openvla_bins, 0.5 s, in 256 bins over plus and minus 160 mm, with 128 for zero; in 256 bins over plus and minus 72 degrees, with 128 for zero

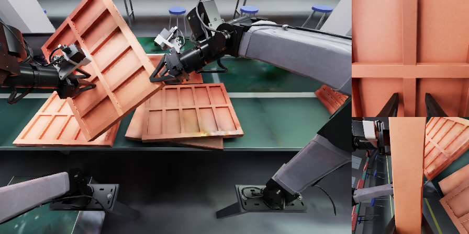R -58 -110 417, -89 37 26, 28 0 96, 24. L -284 -119 470, 48 -14 87, 53 83 -16, 38. Camera 551, -1 -62 -79

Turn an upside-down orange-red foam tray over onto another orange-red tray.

128 128 128 128 128 128 0 128 128 129 128 128 128 63
